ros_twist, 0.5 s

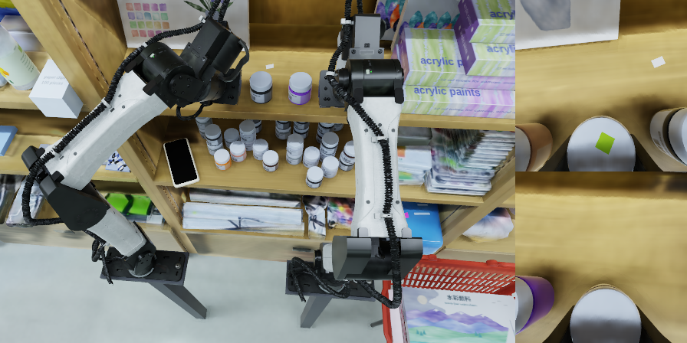R 305 -210 380, 62 5 -78, 6 -100 -1, 47. L 309 30 383, 68 -7 -73, -11 -99 -1, 47. Camera -214 -112 946, 49 8 -87, 9 -100 -4

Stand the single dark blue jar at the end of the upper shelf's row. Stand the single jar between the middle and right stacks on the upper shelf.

right_twist: {linear: {x: 0.002, y: 0.000, z: 0.002}, angular: {x: 0.00, y: -0.01, z: -0.01}}
right_gripper: {position: 0.003}
left_twist: {linear: {x: -0.002, y: 0.001, z: 0.002}, angular: {x: -0.01, y: 0.00, z: 0.00}}
left_gripper: {position: 0.002}
